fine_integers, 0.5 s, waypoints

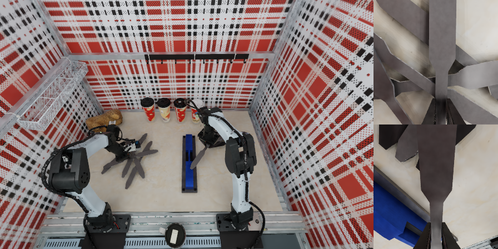R 365 -185 108, -5 -1 -100, -60 -80 4, 14. L 332 270 44, 13 -26 -96, -94 -34 -4, 13. Camera -131 -67 883, 64 0 -76, -1 -100 -1
36501,-18465,10789,29509,-9922,-724,1359,33246,27021,4415,24282,-17191,3923,1266

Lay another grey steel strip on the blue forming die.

39097,-24651,11809,26892,-16077,-267,0,33337,26985,6641,24429,-17045,3918,0
